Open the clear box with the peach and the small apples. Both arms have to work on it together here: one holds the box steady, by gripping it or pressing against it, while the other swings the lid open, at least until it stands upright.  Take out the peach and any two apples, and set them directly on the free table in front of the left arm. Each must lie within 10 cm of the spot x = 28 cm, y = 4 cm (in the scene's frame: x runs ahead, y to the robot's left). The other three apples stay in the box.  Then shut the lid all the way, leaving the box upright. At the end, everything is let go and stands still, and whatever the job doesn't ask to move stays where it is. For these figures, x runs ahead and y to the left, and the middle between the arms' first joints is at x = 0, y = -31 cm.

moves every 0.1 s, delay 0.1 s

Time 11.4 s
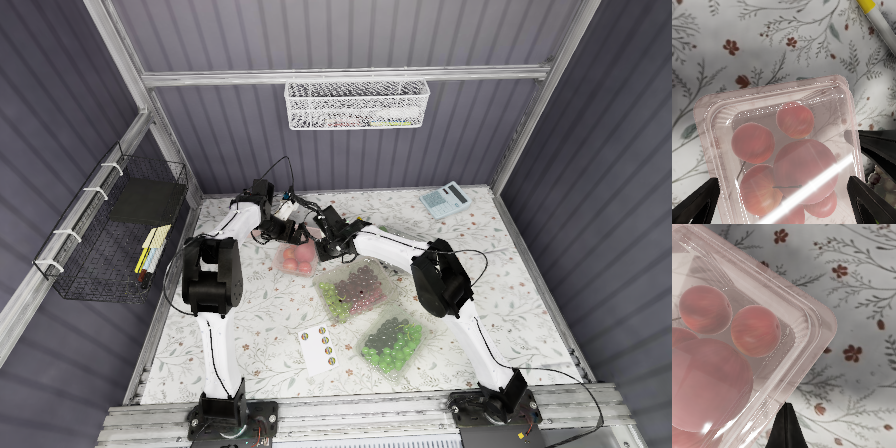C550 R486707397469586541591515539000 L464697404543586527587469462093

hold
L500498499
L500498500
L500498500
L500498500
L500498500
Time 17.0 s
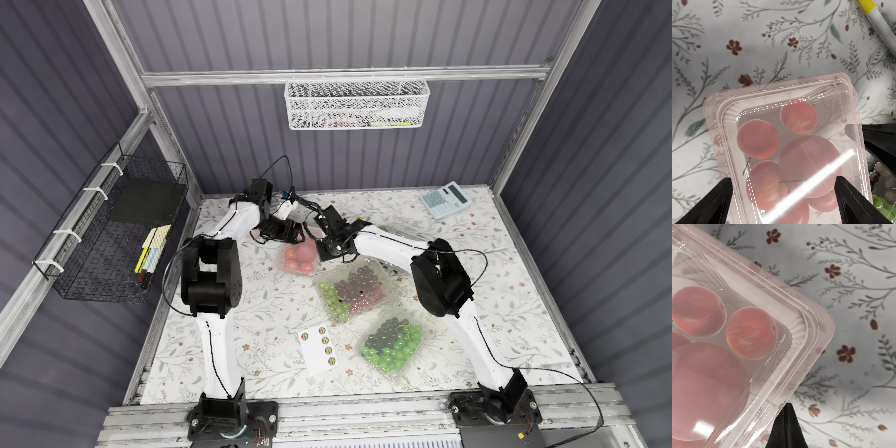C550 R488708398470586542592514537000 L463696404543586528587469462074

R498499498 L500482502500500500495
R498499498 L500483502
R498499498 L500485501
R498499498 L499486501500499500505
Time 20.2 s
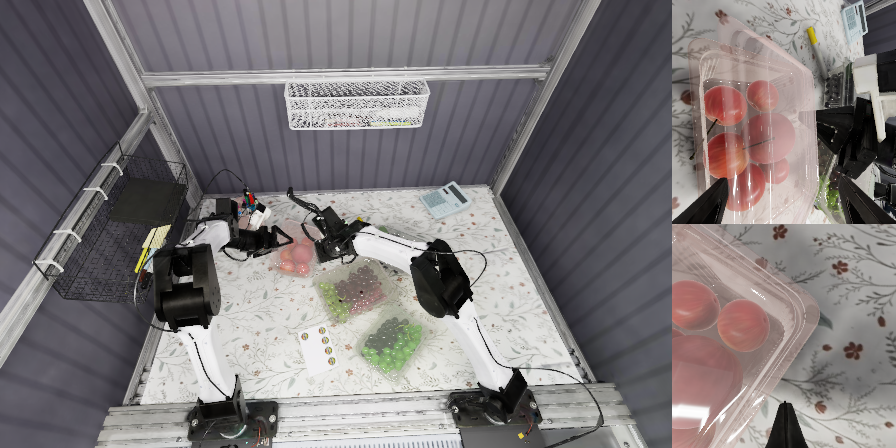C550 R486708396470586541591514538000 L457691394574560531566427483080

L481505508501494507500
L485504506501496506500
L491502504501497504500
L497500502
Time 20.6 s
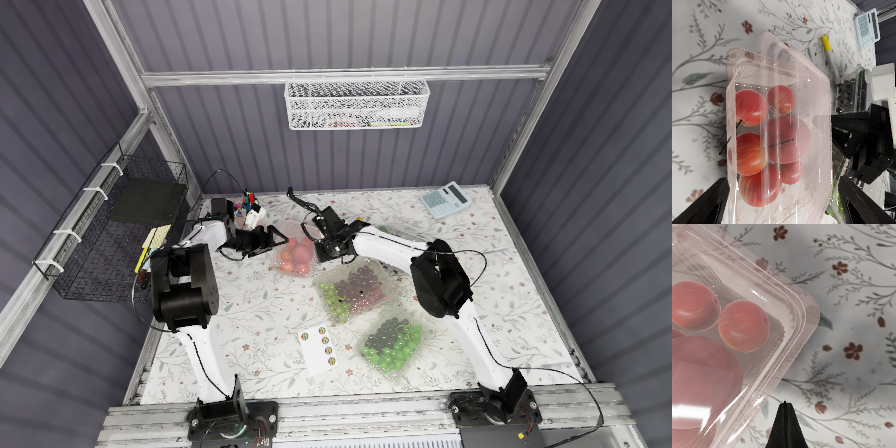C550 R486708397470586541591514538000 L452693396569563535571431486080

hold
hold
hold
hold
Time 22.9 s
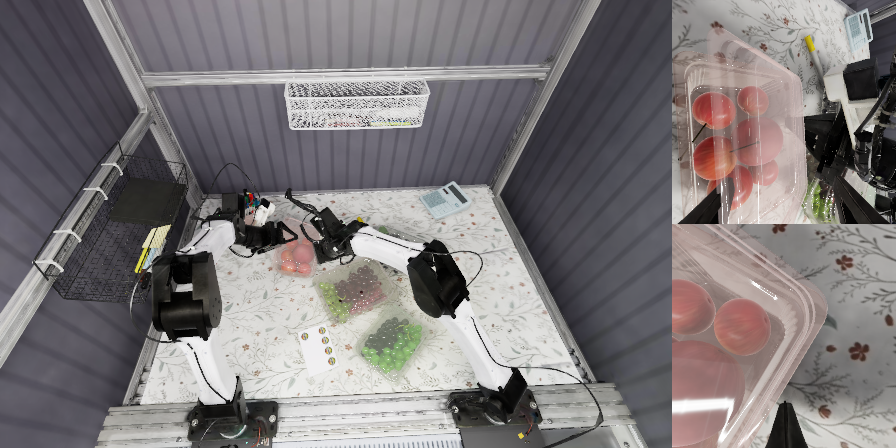C550 R487709396472587540592513537000 L461686394569564535571431485072

R509434489504499503500 L507485499
R506435486503499503500 L506486500
R504447477505501502500 L491487501
R498455468507503501500 L477487504
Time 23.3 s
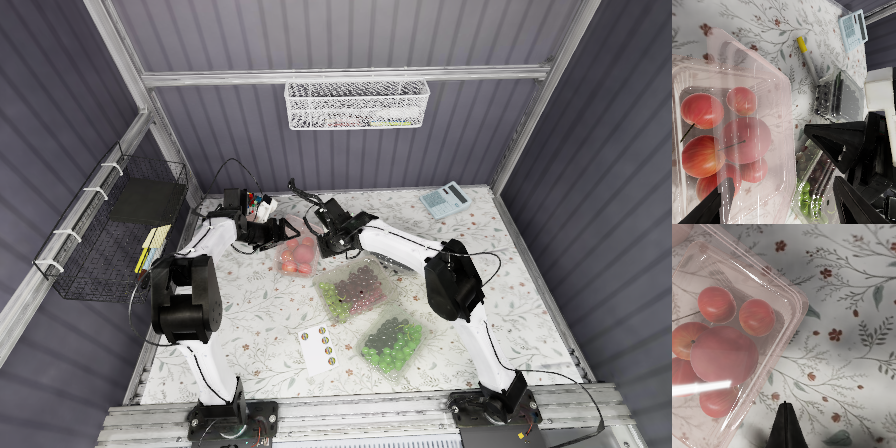C550 R489695392470586541592514537000 L463682393569564535571431486072

R496463467508503501500 L472489504
R493470466511505502500 L462496502500500503495
R494476468513507502500 L460506498499502505495
R494478469515509503500 L458512496498503507500
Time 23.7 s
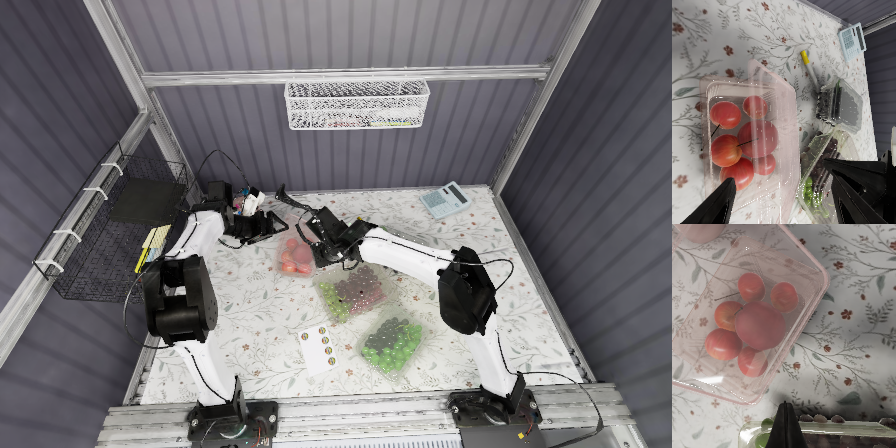C550 R487689379472585545592510538000 L454676395566564539573433486069

R489473469517509504500 L462525497499503511494
R488470470518510506500 L467537496499503514495
R489469472518510506500 L471545495499503517494
R485472481519511506500 L481555497498503513494
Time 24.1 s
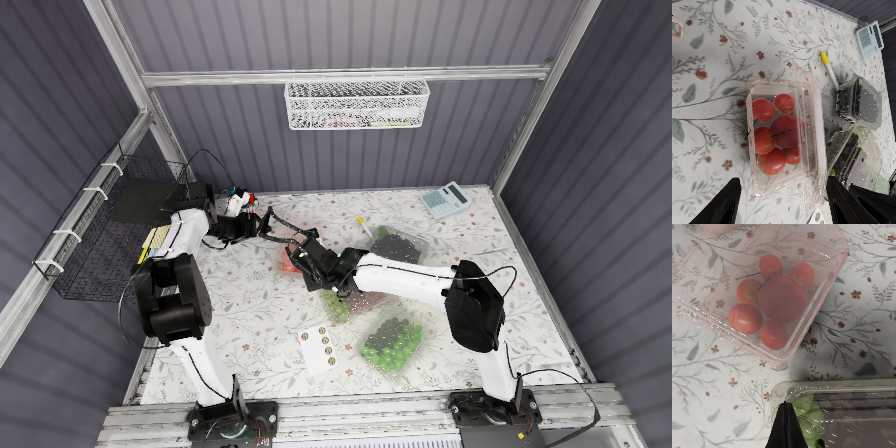C550 R482688365475579555593505536000 L442678394560569541579441483062

R481476490519512506500 L487561501498502509494
R480480497518512506500 L493560504498501505494
R473488508518512505500 L502549502498500500494
R467495516518512504500 L509535501498499496494
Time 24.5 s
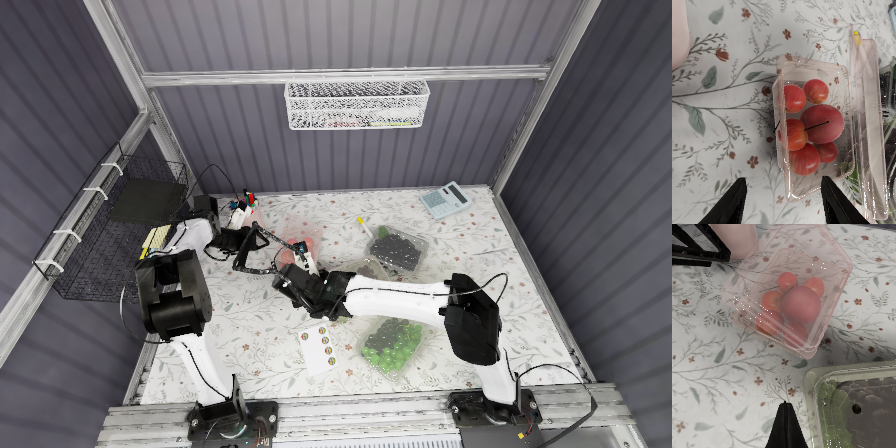C550 R474684357476569568595503531000 L440692393555574539583447483054

R464497519518512503500 L515524499498498492494
R464498520518512503500 L517521502498498490494
R464496519519511503500 L518520503497499489494
R468495519518511502500 L517519506497500490494
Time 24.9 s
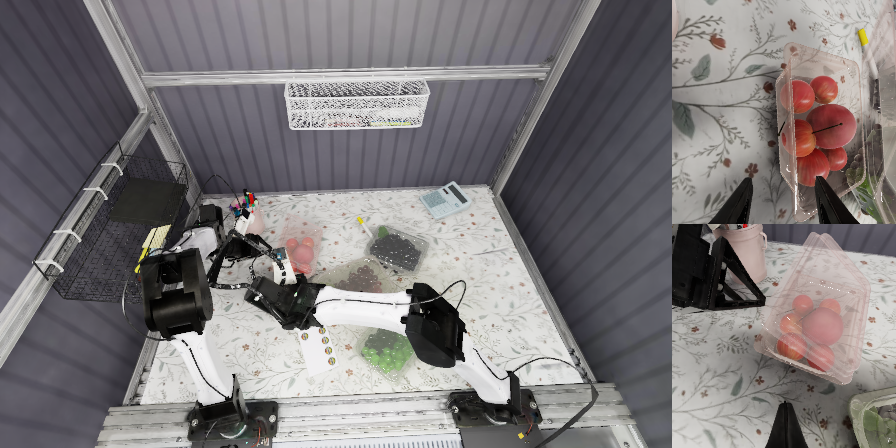C550 R460687361480557579597501524000 L442697393558571540581443485045

R480500522514509501500 L517522506496501490494
R493504523510507500500 L517524504494501490494
R503506523507505499500 L516523503494501490494
R503503522505503499500 L511518501495500493494
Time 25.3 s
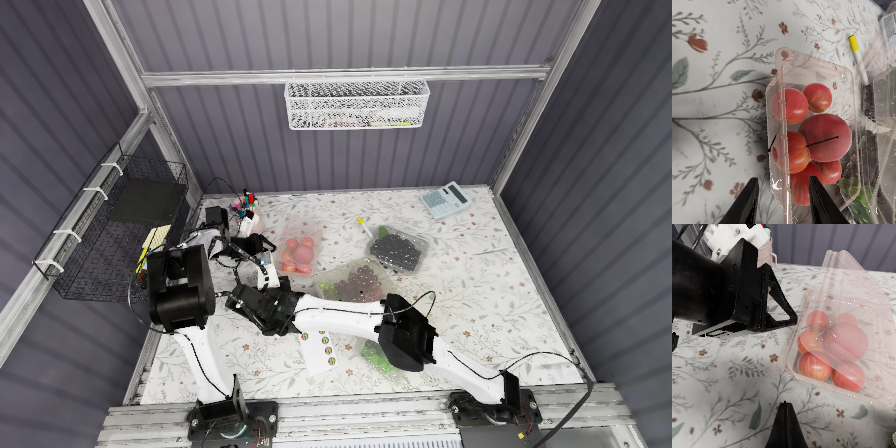C550 R452690364484548586598501518000 L446700395563567540576436486036

R504501523504503500500 L508513500497500495494
R504500521504502500500 L505511499497501496494
R503500517503502500500 L505512497497501497494
R502501514503501500500 L505513497496501497494
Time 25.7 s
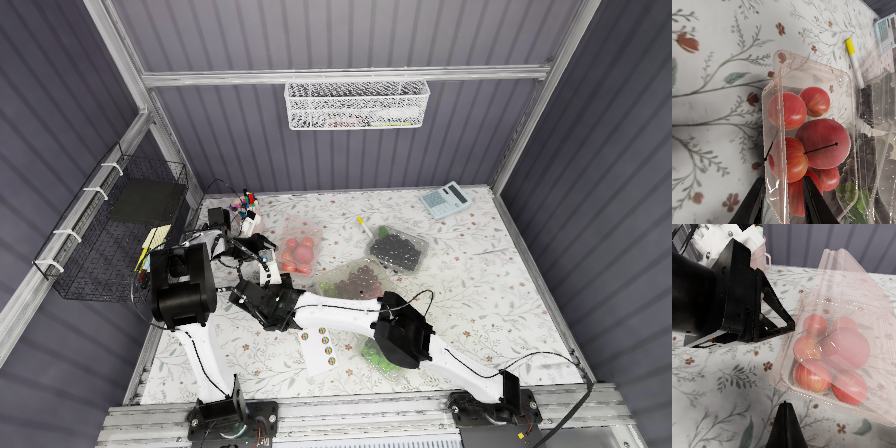C550 R452692369485547587599500516000 L447701396565565540574434486028

R502504513 L504513497496501498494
R502505514 L504513496496501498494
R503505514 L503509497497501499494
R503504511 L502504498499500499494
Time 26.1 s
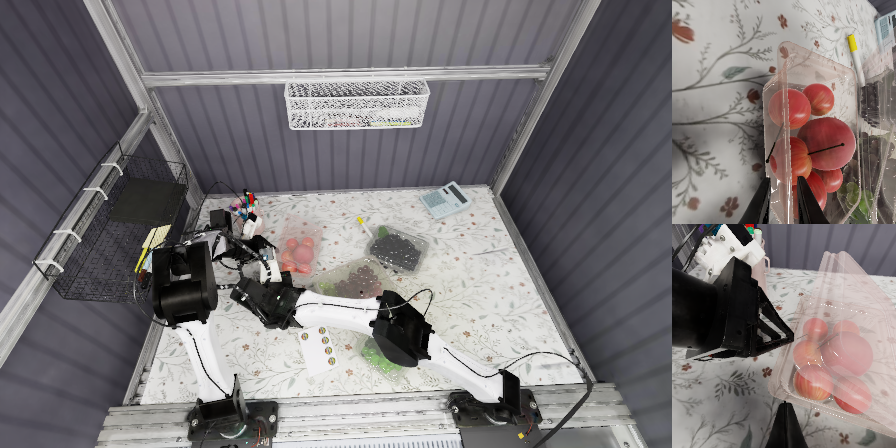C550 R452693371485546588599500516000 L448703396567564538573432488019

R503503508 L501501499500500500494
R502501506 L500501499500500500494
R502501506 L499500500500500500495
R502502506 L498501500500500501495
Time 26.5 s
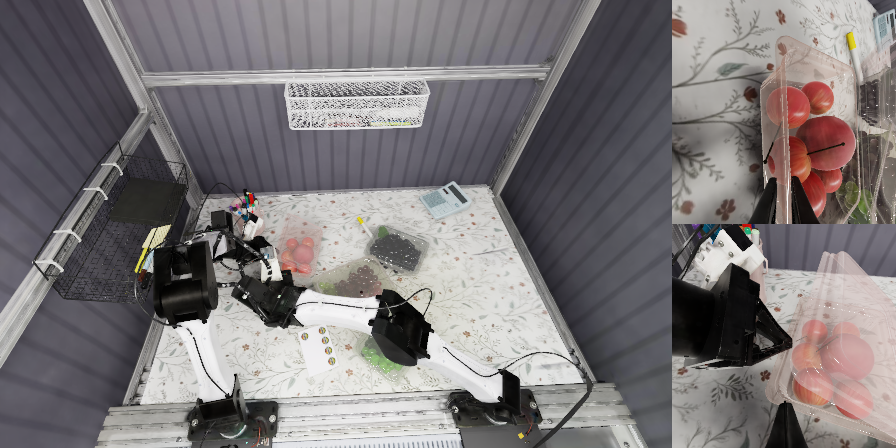C550 R452693372486545588599501516000 L449704395568563537571431487010

R502502505 L498502500500500501495
R503502505 L497502500500499502495
R503503504 L497502500500499502495
R502503502 L497502500500500502495
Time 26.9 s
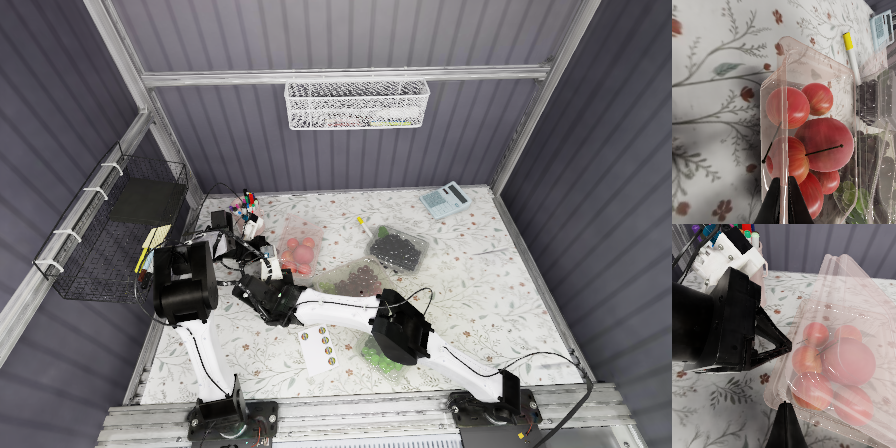C550 R452693373486544588599500516000 L449703395569563537571430487006

L497502500500500502507
L498502500
L498502500
L498502500
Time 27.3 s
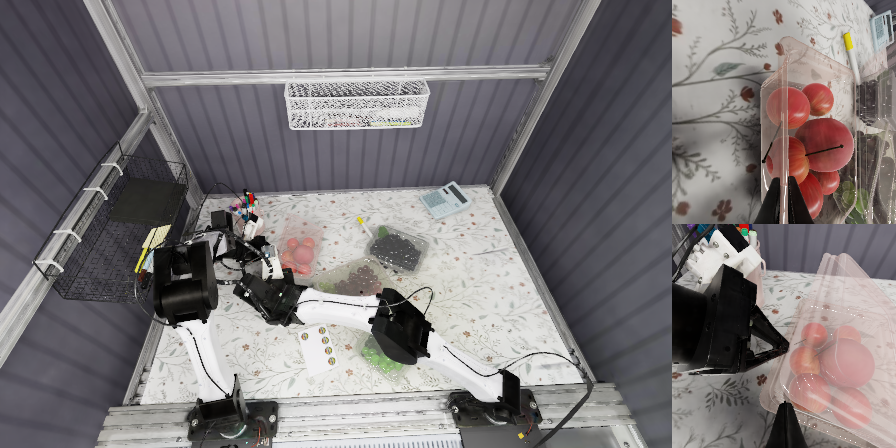C550 R453694374486544588599500516000 L449703395569563537571430487006

L498502500
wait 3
R505504509 L500502500
R510508518 L501502501
R514499518 L502501501500501501500
R514484516 L503501502
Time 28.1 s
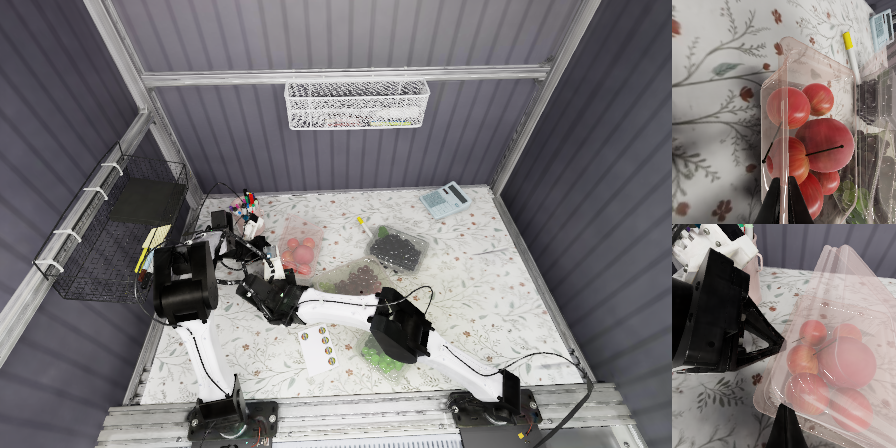C550 R455697376487545588599498515000 L450703395569563537571431487007

R516462508501499504500 L503502503500501501500
R518443501502498506500 L504502503500502501500
R519435499502499507500 L504501503
R523433499504500508500 L505501503
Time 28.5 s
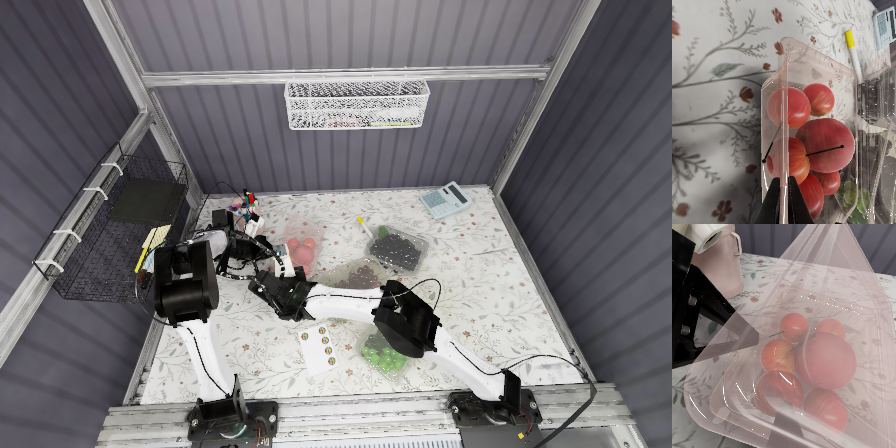C550 R462698377489548587598493516000 L450703396568564536572431487007

R530439499504500508500 L505501503
R532451499503501506500 L506501503500502499500
R533456499503501506500 L506501503
R534460497503501506500 L507501503
